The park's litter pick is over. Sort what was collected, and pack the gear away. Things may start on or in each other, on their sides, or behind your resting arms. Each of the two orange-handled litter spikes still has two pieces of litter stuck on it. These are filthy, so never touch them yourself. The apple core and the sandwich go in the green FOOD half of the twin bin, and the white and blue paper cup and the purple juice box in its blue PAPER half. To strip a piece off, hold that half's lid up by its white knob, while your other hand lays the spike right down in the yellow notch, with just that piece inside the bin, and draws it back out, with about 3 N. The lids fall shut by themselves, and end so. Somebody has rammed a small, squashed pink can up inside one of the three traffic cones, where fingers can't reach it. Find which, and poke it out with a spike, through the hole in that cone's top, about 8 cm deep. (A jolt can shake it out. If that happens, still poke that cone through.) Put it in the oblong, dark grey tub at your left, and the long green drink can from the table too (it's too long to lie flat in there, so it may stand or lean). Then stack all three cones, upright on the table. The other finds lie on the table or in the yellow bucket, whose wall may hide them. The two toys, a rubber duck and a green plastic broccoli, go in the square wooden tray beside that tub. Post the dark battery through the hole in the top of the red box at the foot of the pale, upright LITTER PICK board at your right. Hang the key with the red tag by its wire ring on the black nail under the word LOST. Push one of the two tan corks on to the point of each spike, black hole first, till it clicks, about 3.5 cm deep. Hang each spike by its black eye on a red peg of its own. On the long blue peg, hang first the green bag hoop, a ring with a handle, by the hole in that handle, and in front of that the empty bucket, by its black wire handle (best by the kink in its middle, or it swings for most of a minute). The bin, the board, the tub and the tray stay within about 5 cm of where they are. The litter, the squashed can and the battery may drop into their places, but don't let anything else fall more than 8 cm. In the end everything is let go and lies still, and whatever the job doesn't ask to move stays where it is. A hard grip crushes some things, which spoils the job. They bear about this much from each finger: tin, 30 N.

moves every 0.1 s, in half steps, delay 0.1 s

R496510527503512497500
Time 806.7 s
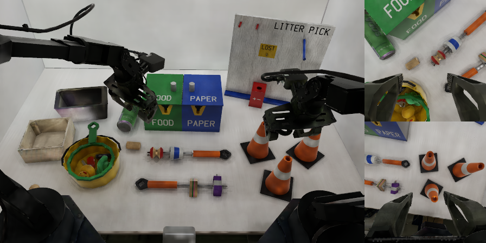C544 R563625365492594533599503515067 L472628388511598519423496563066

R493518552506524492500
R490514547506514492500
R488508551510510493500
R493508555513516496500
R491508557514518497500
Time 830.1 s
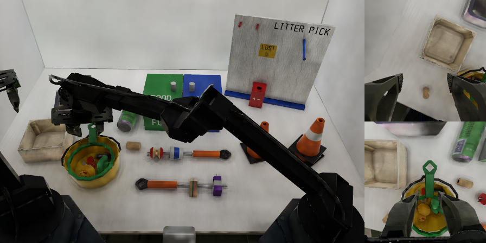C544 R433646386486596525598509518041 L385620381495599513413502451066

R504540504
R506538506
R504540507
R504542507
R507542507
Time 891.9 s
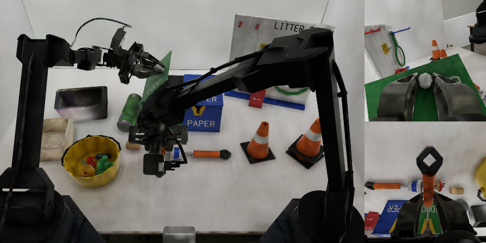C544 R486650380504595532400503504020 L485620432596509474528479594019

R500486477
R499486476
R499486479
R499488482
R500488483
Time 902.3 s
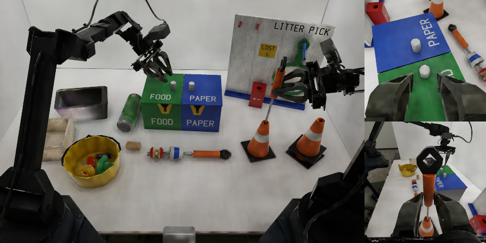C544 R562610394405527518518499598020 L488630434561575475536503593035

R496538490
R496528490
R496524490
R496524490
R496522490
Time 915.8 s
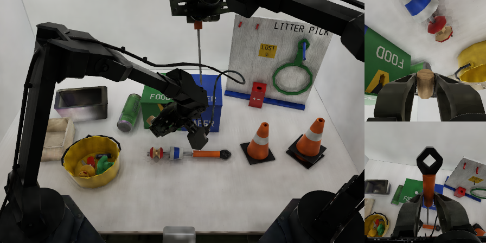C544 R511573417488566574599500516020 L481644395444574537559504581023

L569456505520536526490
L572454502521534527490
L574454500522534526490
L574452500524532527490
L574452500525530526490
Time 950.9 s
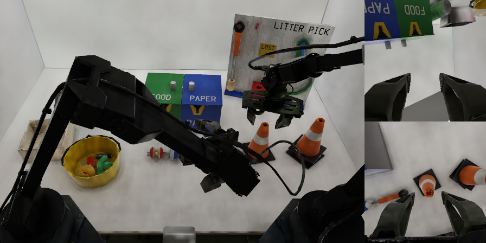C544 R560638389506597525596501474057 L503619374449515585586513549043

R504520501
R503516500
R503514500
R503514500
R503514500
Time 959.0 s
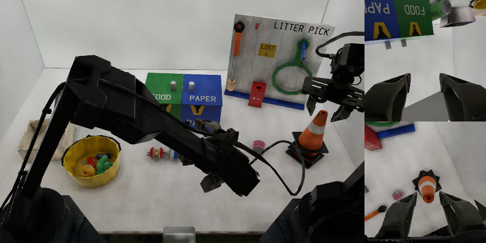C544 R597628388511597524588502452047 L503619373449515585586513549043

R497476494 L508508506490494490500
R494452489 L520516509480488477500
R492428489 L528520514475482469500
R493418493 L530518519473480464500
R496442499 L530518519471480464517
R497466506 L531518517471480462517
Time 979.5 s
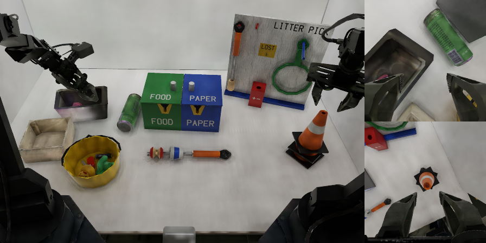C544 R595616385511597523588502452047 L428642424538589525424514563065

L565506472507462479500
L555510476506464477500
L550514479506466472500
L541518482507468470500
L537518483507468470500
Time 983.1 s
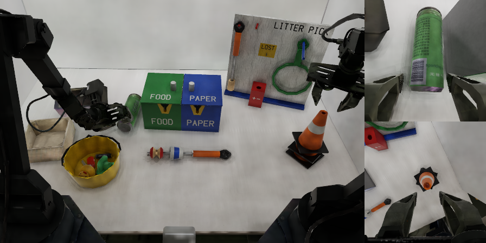C544 R595616385511597523588502452047 L452662418538572559410543505065

L507506524
L510506524
L510504521
L507500518
L507498518
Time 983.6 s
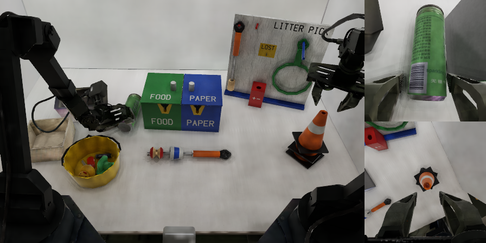C544 R595616385511597523588502452047 L453665420538572559410543505065

L507500521
L507502521
L507500518
L506502511
L504500507
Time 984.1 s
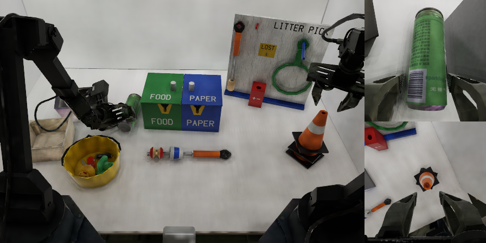C544 R595616385511597523588502452047 L454665423538571560410543505065

L501502504
L503500506
L504502504500500500494
L501502504500500500494
L503500506500500500489
L503498506500500500489
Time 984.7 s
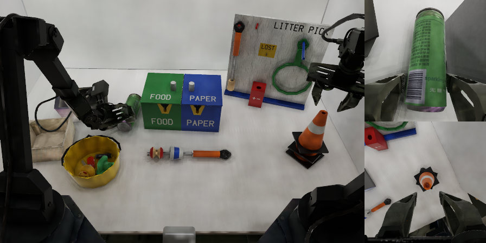C544 R595616385511597523588502452047 L454666423537571560410543505058

L503498506501500501489
L501498504500500500489
L501498504500500500489
L500496503501500499494
L500498503500500500494
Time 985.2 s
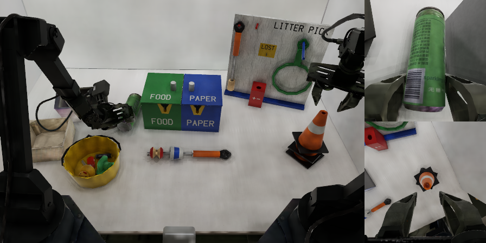C544 R595616385511597523588502452047 L454666423537571560410543505050

L500498503500500500494
L500498503500498500504
hold
hold
hold
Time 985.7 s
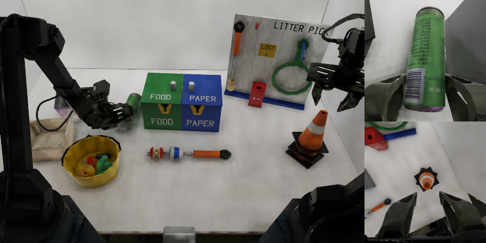C544 R595616385511597523588502452047 L454666423537571560410543505050

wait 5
L497452500
L497406500
L494400503499496496500
L492420500493494493500
L486446497489490491500
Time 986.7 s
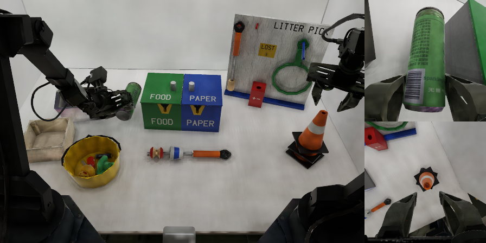C544 R595616385511597523588502452047 L455653424538571559411546502050

L482452501489488491500
L480450508490488493500
L482450513492488491500
L482448513492488491500
L480448511490488490500
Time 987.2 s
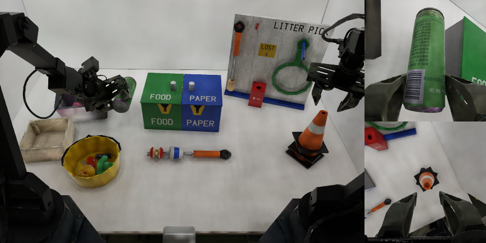C544 R595616385511597523588502452047 L453644424539574555417554486050

L479442513489486489500
L479438513486486489500
L473434515485482487500
L469432514482480484500
L462434518480478483500
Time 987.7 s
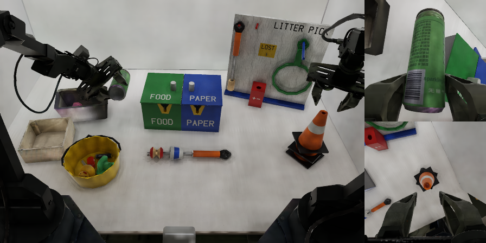C544 R595616385511597523588502452047 L451633426542576550428561467050

L456440521479476481500
L455454522478474480500
L457464520478474480500
L460478520476474479500
L459488521476474479500
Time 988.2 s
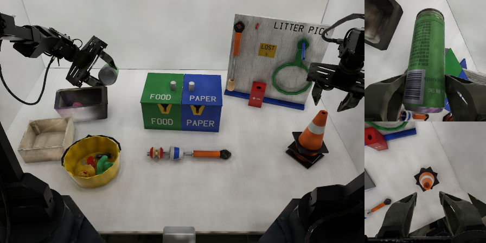C544 R595616385511597523588502452047 L445622429546577544447563444051

L455494522475472477500
L452496522475472477500
L450498524475472477500
L450498524475472477500
L449498525475470477500
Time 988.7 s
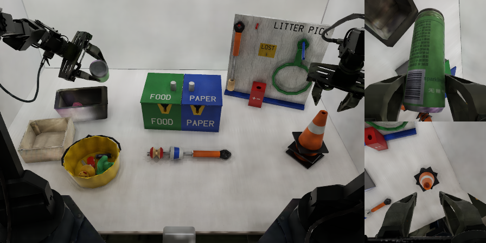C544 R595616385511597523588502452047 L437621433552577538472557423050

L449498522475470477500
L450498524476472476500
L452498522475472474500
L457498520475470474500
L467496515475470474500
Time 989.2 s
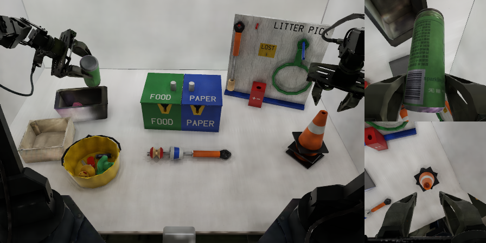C544 R595616385511597523588502452047 L429621437558574534499542409050

L472498511476470476500
L473496513476470476500
L473498513473470476500
L473496513473470476500
L473498513473472476500
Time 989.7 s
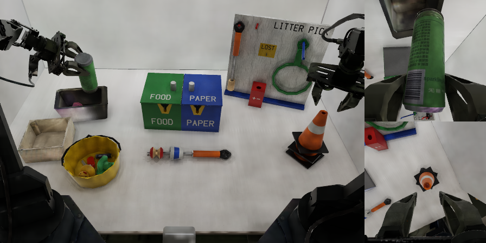C544 R595616385511597523588502452047 L425621440564569532525521405050

L473498510475472474500
L473516510479476479500
L473530510483480483500
L479550507490486490500
L486556506496492496500
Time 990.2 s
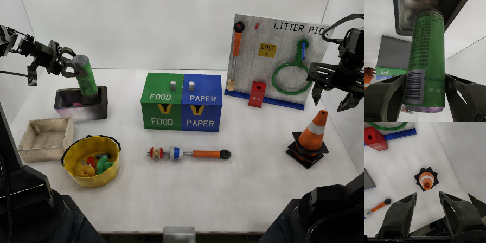C544 R595616385511597523588502452047 L421626441570564531541500409050

L489554503
L490542499
L492536497
L493532499
L492530497
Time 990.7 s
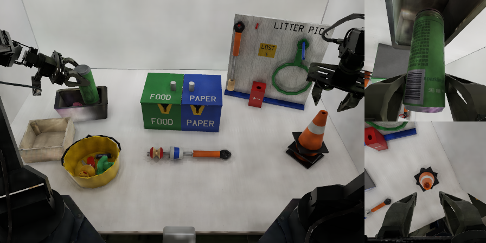C544 R595616385511597523588502452047 L420636442570564532542499409050

L492526497
L493522496
L493516496
L494514497
L494514497
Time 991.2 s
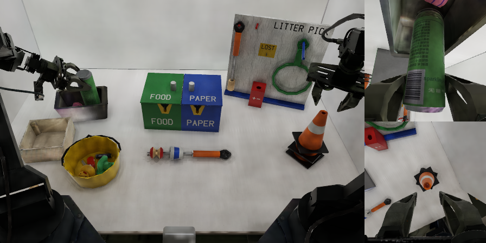C544 R595616385511597523588502452047 L420639442570564532543499410050

L494518497
L493516496
L493512496
L496508496
L494504497499498499516
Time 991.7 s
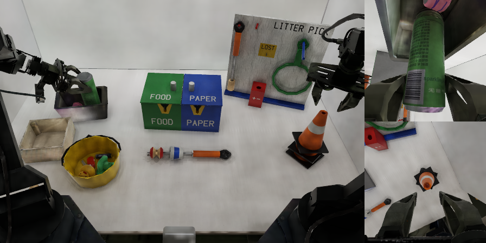C544 R595616385511597523588502452047 L420642442570564532543499410050

L494502497499498499516
L493504496499498499511
L494502497
L494502497
L494502497
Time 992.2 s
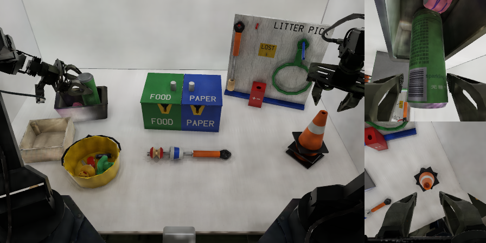C544 R595616385511597523588502452047 L420642442570564532543499410065

L494502497
hold
hold
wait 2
R486506494499490501500 L479482490
R470510490500482503500 L459462481
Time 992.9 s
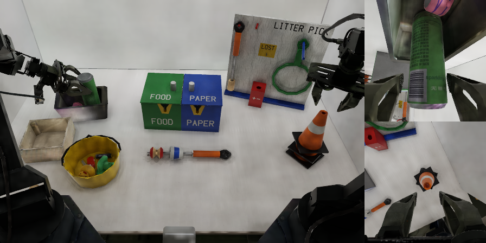C544 R595616385510597523588502453047 L419642442570564532543498410065

R458514486501474504500 L442444476
R466510488500480503500 L452444486
R462514484500476506500 L463448471506502511500
R451516481500468506500 L475454452508506520500
R456512484501472504500 L483462455507506518500
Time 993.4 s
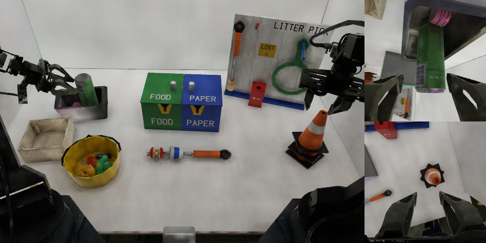C544 R589618383504597525595504469047 L411637435569565531543497410065

R456512484501474504500 L492480446506508523500
R455516483501472507500 L506498435504514527500
R456516481501472507500 L513500434504516530500
R453516481503470506500 L516502431504518530500
R449518480503468506500 L520504427504522530500
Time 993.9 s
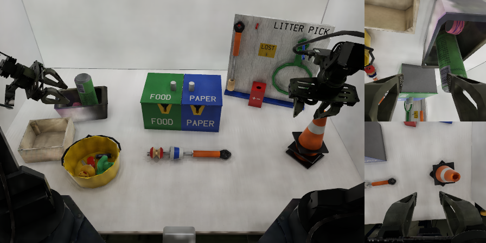C544 R580621380494596527599508493047 L410636419558577527534507406065

R455516483501472504500 L523504438504520527500
R452516483500472506500 L522508437504524527494
R449518480500468506500 L525510431504528527494
R456516481501472504500 L519508442504524524489
R456516481503470506500 L519508442504524524489
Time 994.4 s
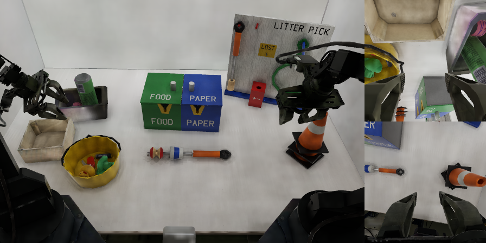C544 R571624377486595526598510515047 L413638405548585520519513403059

R451518478503466506500 L520512432505530525489
R458518480500474506500 L517508446504524521489
R453518481500472506500 L517510444504528521489
R448520478501466507500 L517512435505532525489
R459516481501472504500 L516510451504526518489
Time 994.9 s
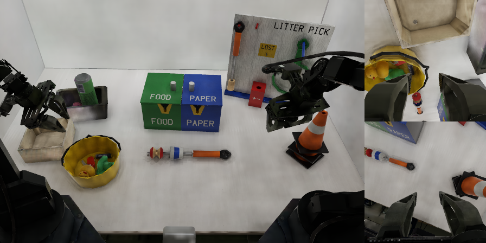C544 R563626375477594525592512538047 L416640392537592515499517401039

R456518478500472506500 L514510449506528520493
R449522477500466506500 L516514436504534521500
R439526473500458506500 L519516428505540525500
R437528470500456506500 L520518424505544525500
R437528470500456506500 L519518425507544524500
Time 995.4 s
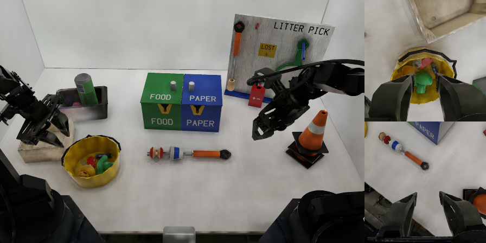C544 R551630371467592520575513565047 L420643376524597511470518406030

R437526470499458507500 L517518427507544524500
R437526470499458507500 L517518429507544524500
R437526470500458506500 L517518432508546523500
R438526468500456506500 L512514458506532514500
R438526468500456506500 L504508482501516507500
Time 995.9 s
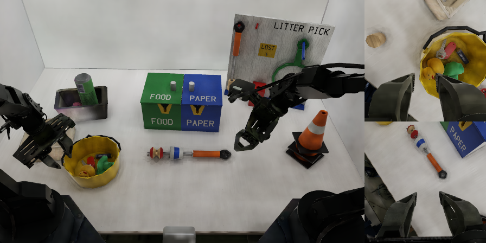C544 R539633368459591511551512585047 L423646362512599512444517419030

R438526468501458507500 L501506493500508503500
R438524471503458506500 L501506496499506501500
R435522474504458507500 L501506499
R434520476504458507500 L501506499
R437518478504462507500 L501506499
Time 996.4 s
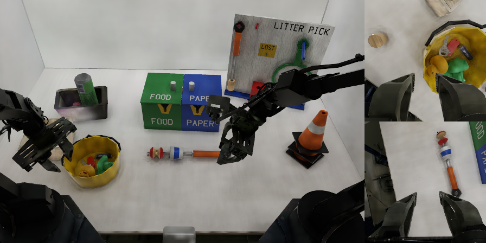C544 R525639363454589499515509598047 L424646361511599512441516421030

R444516480504466507500 L503502497
R453514484503472506500 L503502500
R472508488501484504500
R476506493503488503500
R477506491503488503500
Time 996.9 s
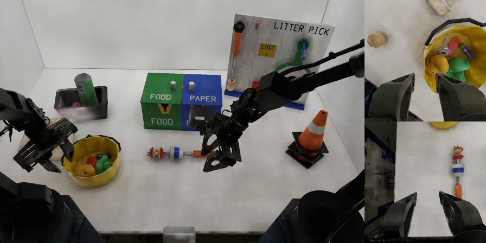C544 R517642361452587494496505600047 L424647361511599511439516422030

R476506490500488503500
R479506490500490503500
R482504493500490503500
R483504491500492503500
R484504493500492503500
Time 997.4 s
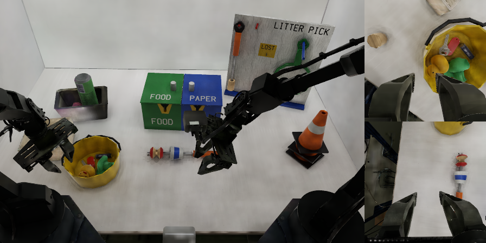C544 R513643360451587491489503599047 L424647361511599511439516422030

R484502493500492503500
R486504491500494503500
R490502493
R492500494
R496500496
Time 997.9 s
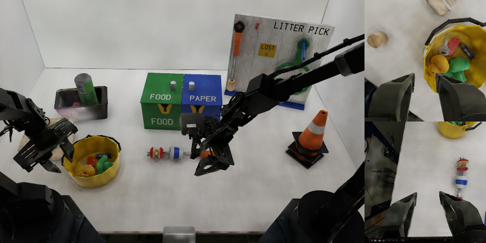C544 R511643359450586491484502599047 L424647360511599511439516422030

R496500496
R497500494
R497502497
R499500496
hold
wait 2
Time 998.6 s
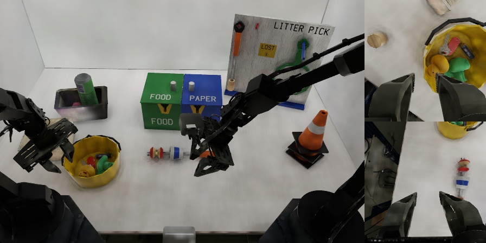C544 R511644359450586490484502599047 L424647360511599511439516422030

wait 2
L503520500
L503534503501498501500
L506540500
L506530500
L504524501
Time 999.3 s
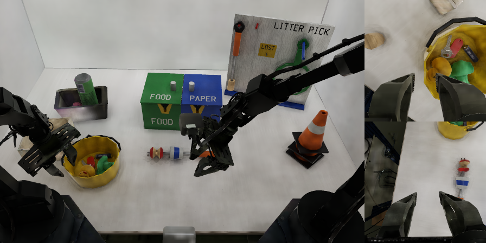C544 R511643359450586490484502599047 L425652361510599512440515421030

L503522500
L501522499
L501518499
L501512499
L501512499
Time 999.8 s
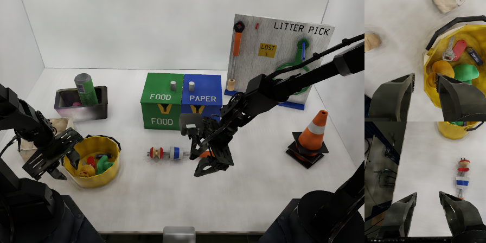C544 R511643359450586490484502599047 L425656361510599512440516421030

L501514499
L503514500
L503510497
L501506499
L500502497
